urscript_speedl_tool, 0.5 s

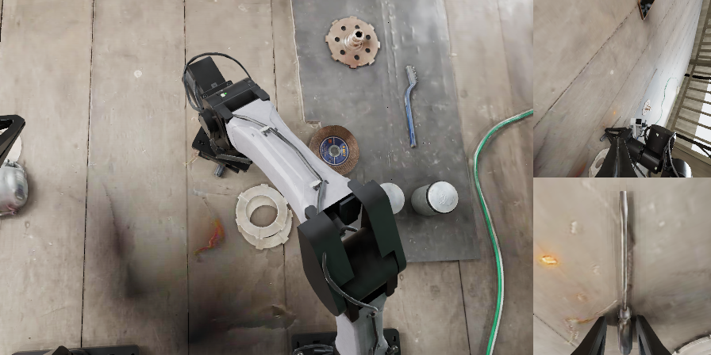R 32 761 185, -1 100 -2, 92 0 -40, 30. L -262 582 177, 44 58 68, 32 -81 49, 0. Camera 767, 14 97 19, 99 -15 0

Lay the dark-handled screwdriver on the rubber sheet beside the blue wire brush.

speedl(in_tool([-0.002, 0.002, -0.011, -0.01, 0.00, 0.00]), a=5) # right
rq_move(255) # right
speedl(in_tool([0.000, 0.000, 0.000, 0.00, 0.00, 0.00]), a=5) # left
rq_move(255) # left
